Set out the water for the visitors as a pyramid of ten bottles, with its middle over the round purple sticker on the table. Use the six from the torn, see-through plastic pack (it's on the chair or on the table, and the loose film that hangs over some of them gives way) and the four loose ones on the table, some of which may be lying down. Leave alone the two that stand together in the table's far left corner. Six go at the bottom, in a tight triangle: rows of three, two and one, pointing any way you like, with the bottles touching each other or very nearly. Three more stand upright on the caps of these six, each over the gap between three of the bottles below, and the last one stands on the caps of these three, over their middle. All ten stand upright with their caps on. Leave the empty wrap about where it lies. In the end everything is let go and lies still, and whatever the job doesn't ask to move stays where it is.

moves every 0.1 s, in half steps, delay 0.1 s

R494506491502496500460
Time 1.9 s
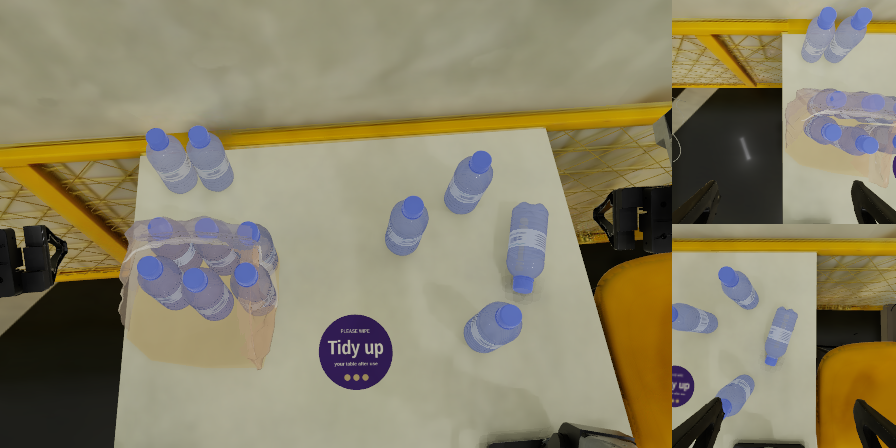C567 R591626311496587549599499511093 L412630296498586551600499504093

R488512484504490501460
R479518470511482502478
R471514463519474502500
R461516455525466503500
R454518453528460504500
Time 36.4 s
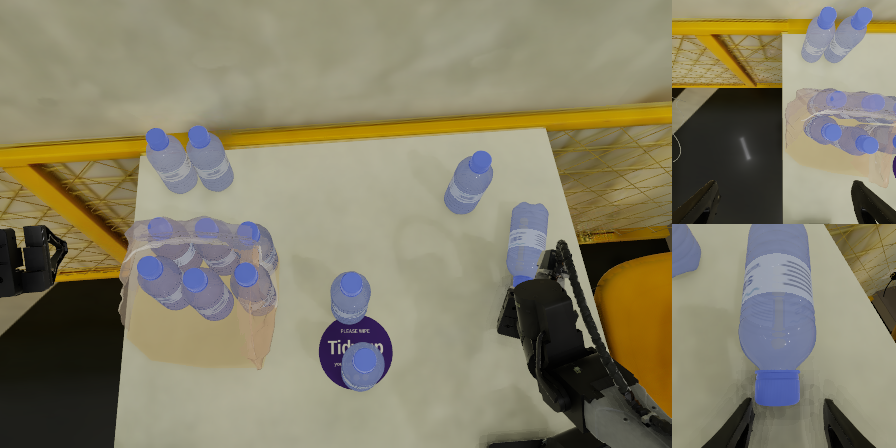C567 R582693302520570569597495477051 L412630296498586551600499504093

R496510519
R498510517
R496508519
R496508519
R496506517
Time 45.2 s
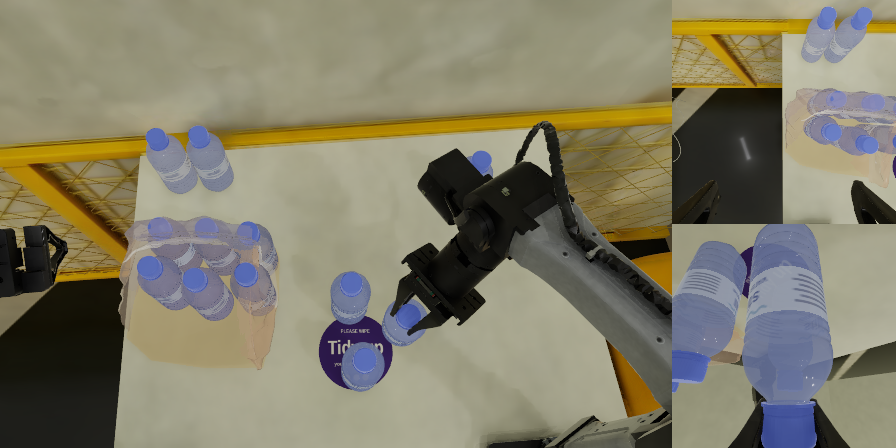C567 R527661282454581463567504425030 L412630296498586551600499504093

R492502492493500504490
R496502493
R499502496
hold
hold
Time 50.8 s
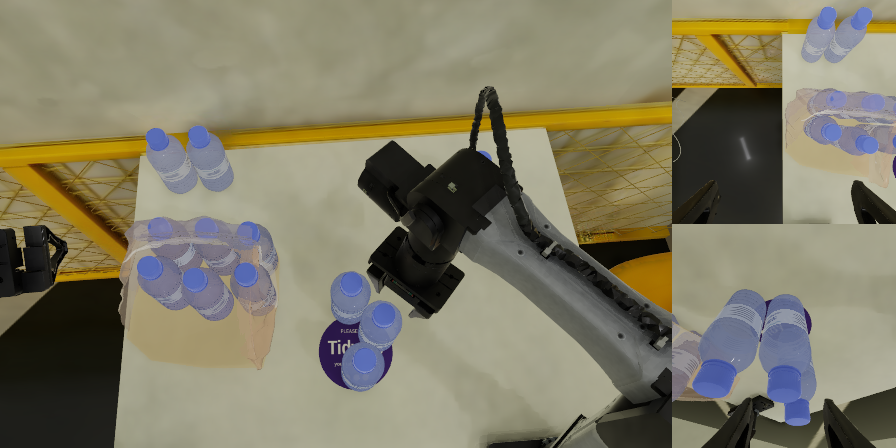C567 R526660291488598484581501442051 L412630296498586551600499504093

R569484579541466474500
R572476582542462476500
R571468587543460480500
R569462587544458484500
R565456590544456488500
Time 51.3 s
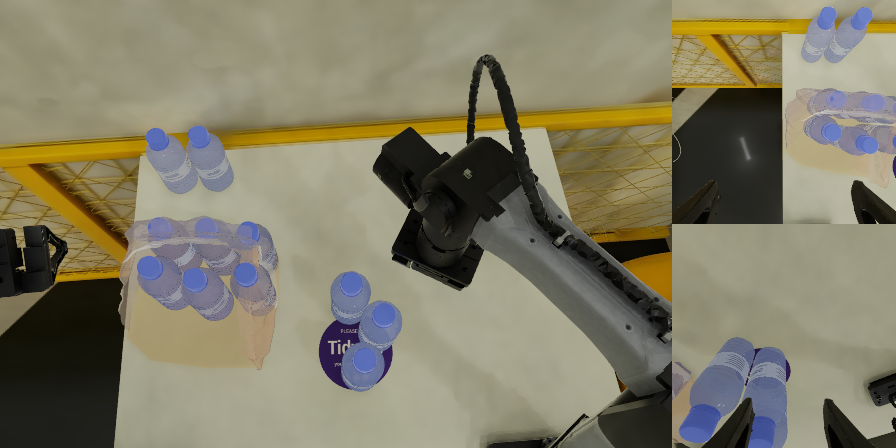C567 R537659303504600502592497461051 L412630296498586551600499504093

R565450590547456489500
R563454590547454491500
R561460589547454491500
R560466591548454493500
R554464594550456495500
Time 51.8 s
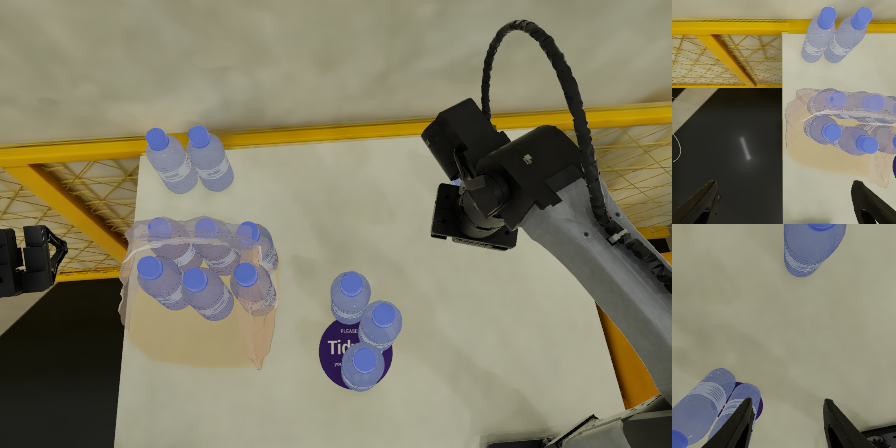C567 R549655317505597524599498486051 L412630296498586551600499504093

R551464599553456498500
R546462602554454502500
R537466600552458505500
R524468595548462505500
R511470584543466507500
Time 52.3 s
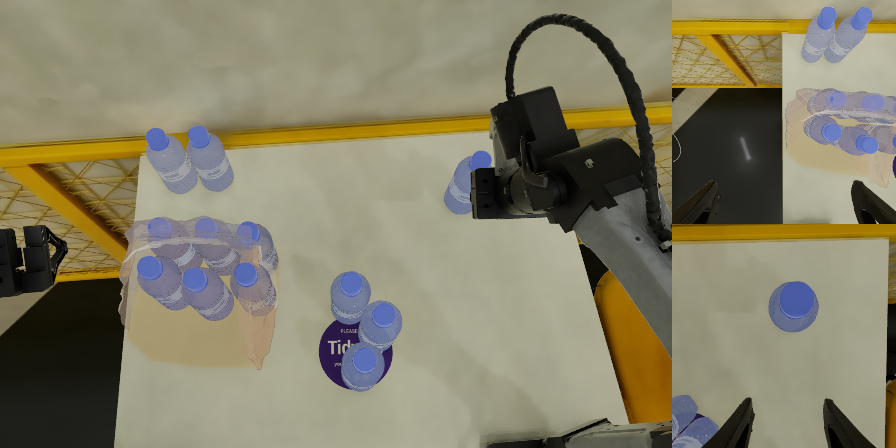C567 R560655331498590543599497510051 L412630296498586551600499504093

R500464566536476506500
R496468554530484507500
R495476548526490506500
R498484544522494507500
R501486541520496506500
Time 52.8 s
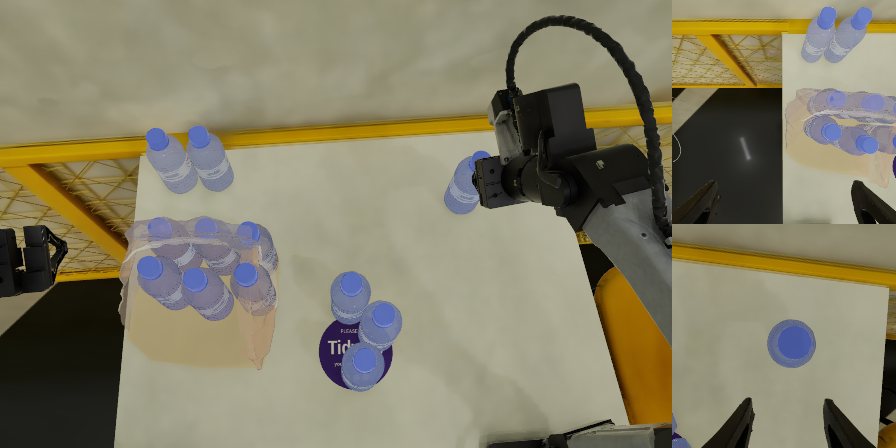C567 R561656339491585552597497523051 L412630296498586551600499504093

R501488541518498506500
R501492539515498505500
R503494538513498505500
R502496536513498505500
R503490532513500505500
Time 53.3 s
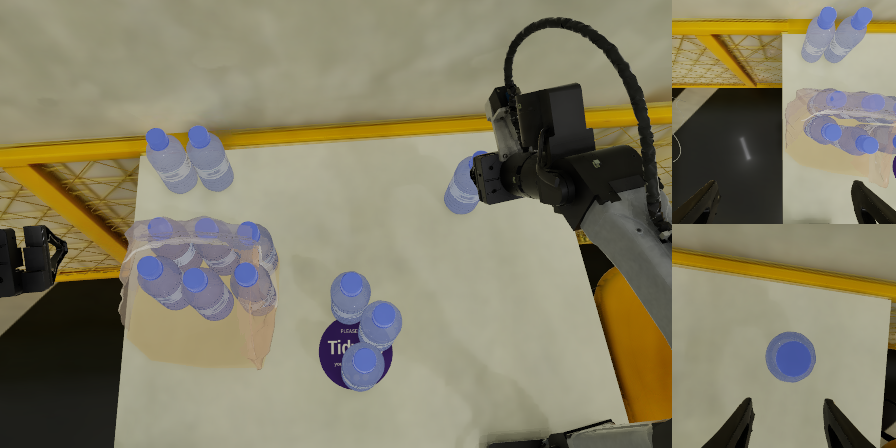C567 R560657342488583554597497526051 L412630296498586551600499504093

R502486526513500505500
R501482524513502505500
R503482522512502506500
R503482522512502506500
R503482522512502506500
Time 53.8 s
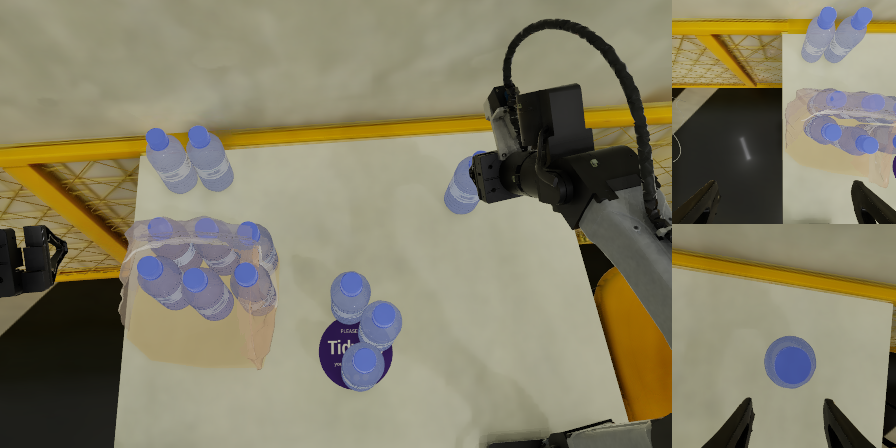C567 R560658343487583555596497527051 L412630296498586551600499504093

R502484518509502504500
R501488512507502503500
R499492506
R499494504
hold
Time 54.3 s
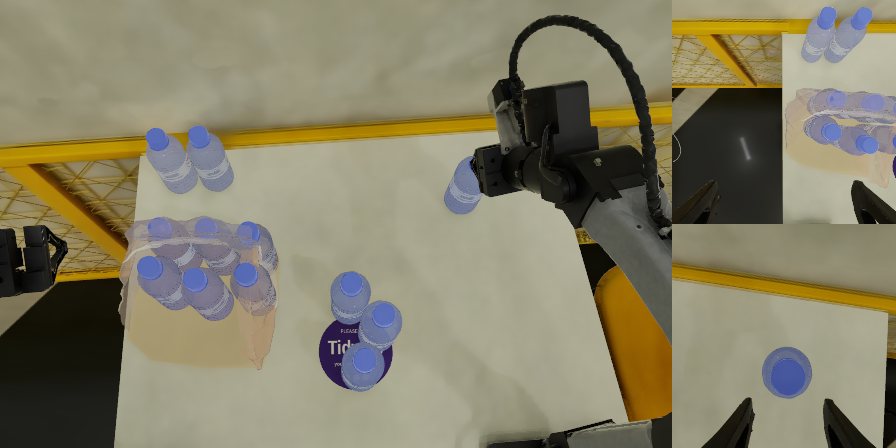C567 R561656345487580558597497526051 L412630296498586551600499504093

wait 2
R499504504
R500510508
R498522517
R497532521
R496532519
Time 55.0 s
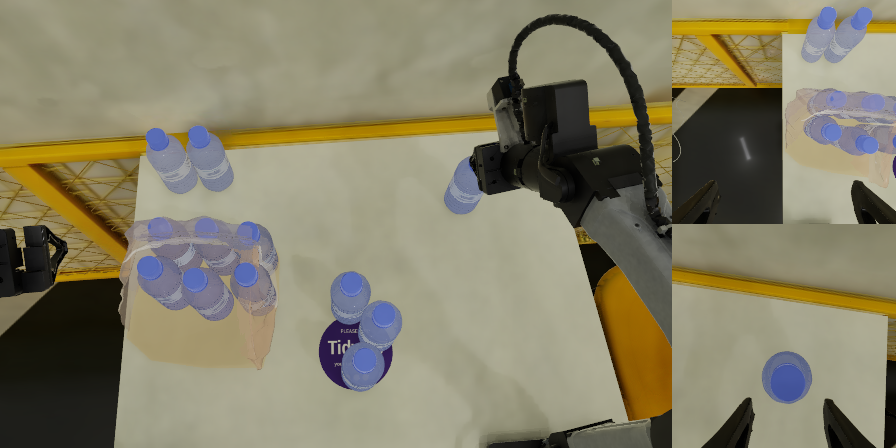C567 R560657347486579559597497526051 L412630296498586551600499504093

R497530515
R499526513
R499526513
R498528511
R498530511
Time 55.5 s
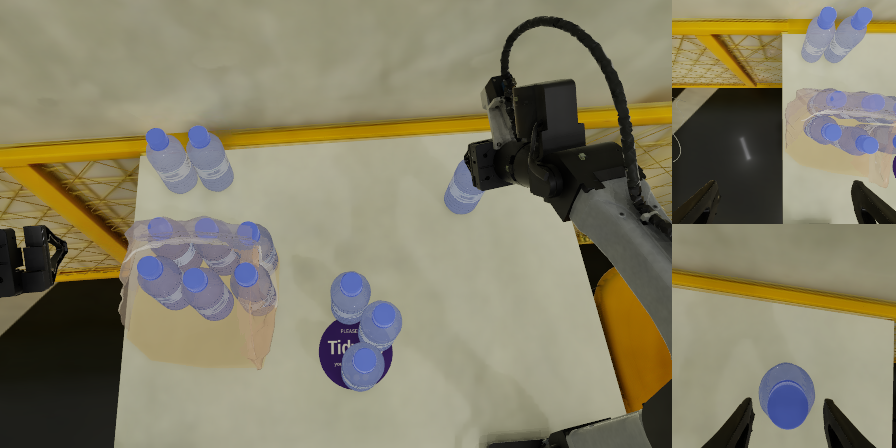C567 R560660350486579560597497526051 L412630296498586551600499504093

R498530509
R499526506
R500520502
R500516500
R500514500
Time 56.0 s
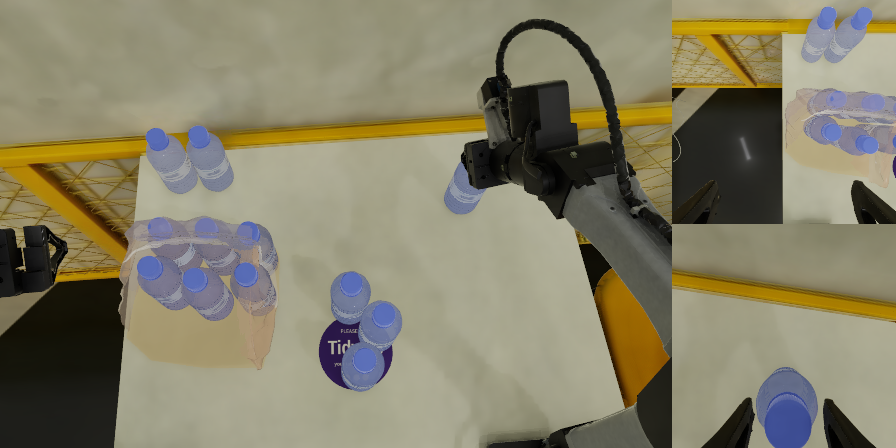C567 R559663352486579560597497526051 L412630296498586551600499504093

R502514498
R502516498
R502514498
R502510498
R500504498
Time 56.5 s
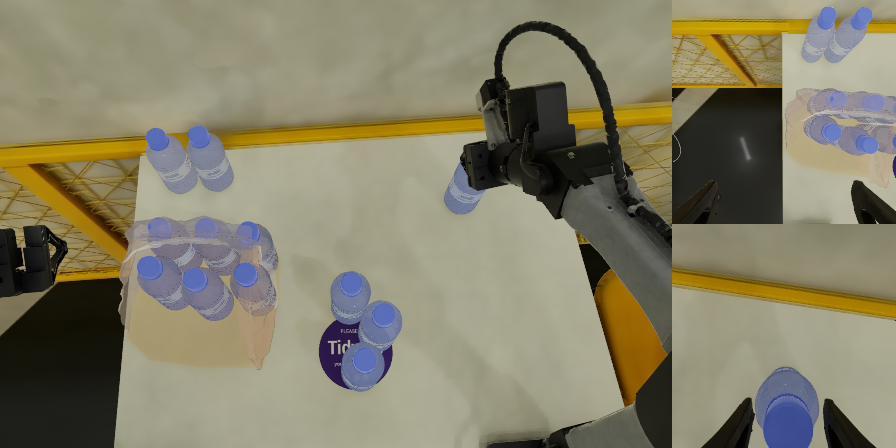C567 R559664352486580559597497526051 L412630296498586551600499504093

hold
hold
hold
R500498500500500500460
R500498500500500500460
R500498500500500500467
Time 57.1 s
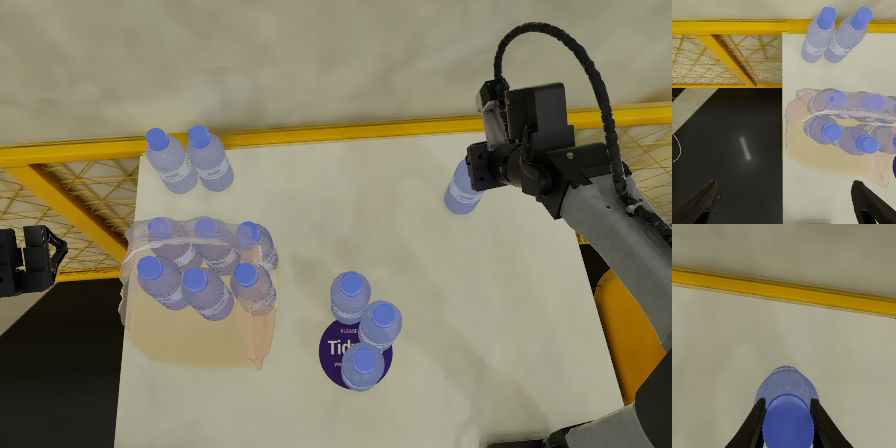C567 R559665351487580559597498525031 L412630296498586551600499504093

R500498500500500500470
R500498500500500500470
R500498500500500500470
R498484509506500501490
R495468515513500501490
R495444515515500503490
R493420516517498504490
R489400498517494504490
R486382483517488504490
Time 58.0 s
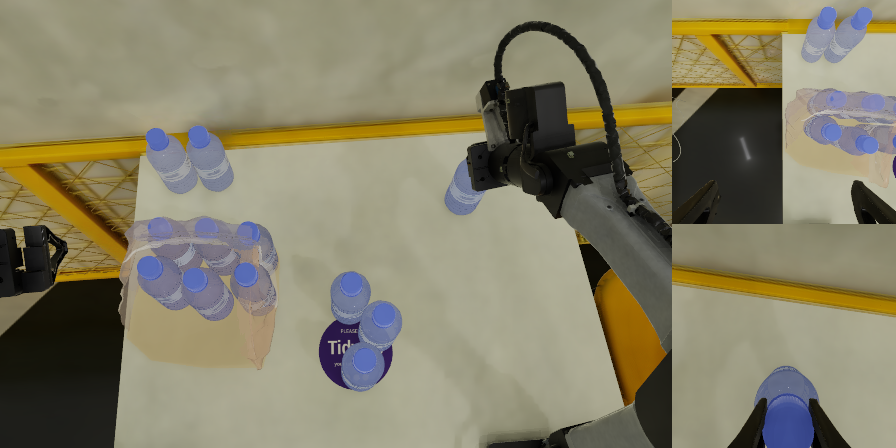C567 R560664351487581558597498525030 L412630296498586551600499504093

R482382459517482502490
R478386439517476504490
R473402426517472502490
R467424419515468503490
R466450411511466502490
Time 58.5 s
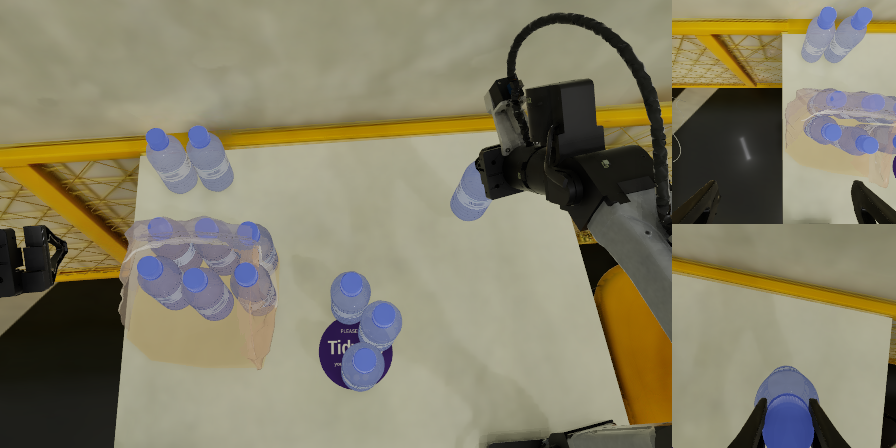C567 R558653342482580558594498533030 L412630296498586551600499504093

R468464411508466500490
R470466412511466502490
R468462415511466504490
R468462415513466503490
R467464417513464503490
